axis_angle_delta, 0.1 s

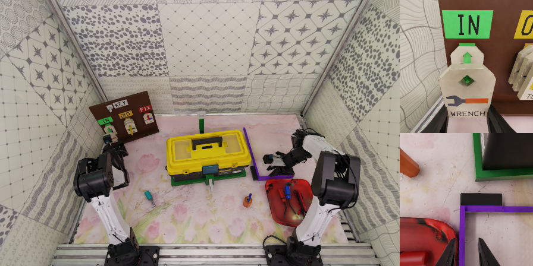R 321 -279 65, -6 54 -84, 100 8 -2, 28. L 477 476 96, 91 40 -10, 40 -92 0, 45. Camera -107 29 895, 62 2 -78, 0 -100 -2

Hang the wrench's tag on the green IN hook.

right rotation: 0.24 0.97 0.03 0.1; gripper: 2.8
left position: 0.0 0.0 -0.2; rotation: -0.41 0.66 0.63 0.5; gripper: 0.0
